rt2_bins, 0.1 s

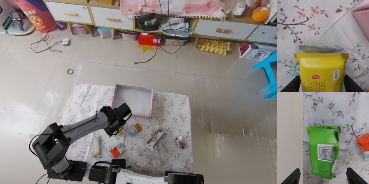R 7 25 59, 1 -1 -100, 99 15 1, 76. L 233 85 30, -1 0 -100, 74 -67 -1, 70. Camera 70 -48 920, 41 3 -91, 10 -99 2

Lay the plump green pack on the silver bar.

0 128 128 128 128 128 128 49 128 128 128 128 128 128 50
